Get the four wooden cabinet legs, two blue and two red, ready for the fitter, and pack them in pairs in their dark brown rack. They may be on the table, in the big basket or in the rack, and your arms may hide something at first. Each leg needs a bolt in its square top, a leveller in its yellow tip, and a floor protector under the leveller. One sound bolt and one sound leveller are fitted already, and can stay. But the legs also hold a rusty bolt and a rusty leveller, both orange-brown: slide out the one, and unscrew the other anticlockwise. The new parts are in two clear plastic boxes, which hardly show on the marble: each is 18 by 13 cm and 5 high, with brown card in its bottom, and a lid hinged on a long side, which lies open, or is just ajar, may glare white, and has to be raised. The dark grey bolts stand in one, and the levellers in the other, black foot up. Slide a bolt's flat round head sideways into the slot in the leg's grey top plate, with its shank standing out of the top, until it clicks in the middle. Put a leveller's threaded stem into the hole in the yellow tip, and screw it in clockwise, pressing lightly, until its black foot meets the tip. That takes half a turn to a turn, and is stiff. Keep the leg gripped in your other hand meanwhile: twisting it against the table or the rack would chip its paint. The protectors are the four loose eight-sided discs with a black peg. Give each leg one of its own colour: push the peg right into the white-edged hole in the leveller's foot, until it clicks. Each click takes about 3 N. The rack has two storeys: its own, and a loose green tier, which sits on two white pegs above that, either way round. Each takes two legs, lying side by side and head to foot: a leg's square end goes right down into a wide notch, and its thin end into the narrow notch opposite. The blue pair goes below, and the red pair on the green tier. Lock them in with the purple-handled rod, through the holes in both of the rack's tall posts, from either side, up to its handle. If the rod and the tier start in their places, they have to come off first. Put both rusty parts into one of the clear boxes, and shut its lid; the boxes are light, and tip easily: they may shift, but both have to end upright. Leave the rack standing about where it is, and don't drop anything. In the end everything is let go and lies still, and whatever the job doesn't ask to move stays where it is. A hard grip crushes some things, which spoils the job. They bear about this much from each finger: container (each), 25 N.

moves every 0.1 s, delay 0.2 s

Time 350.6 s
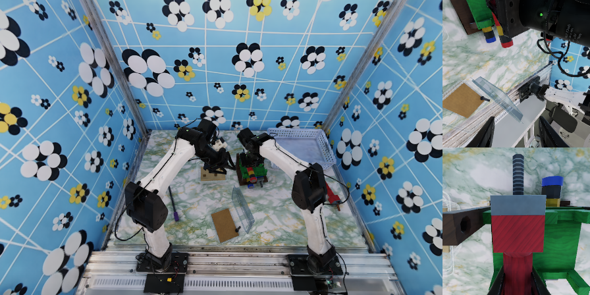C550 R536702386498597524599498517026 L511663353570571489571430493045

R499502502
R498501502
R498501503
R498502503
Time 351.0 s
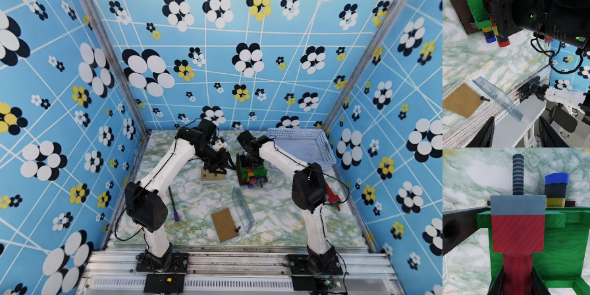C550 R536705386497597524599498517026 L511663353570571489571430493045

R499502502
R499503501
R500505501
R500505501
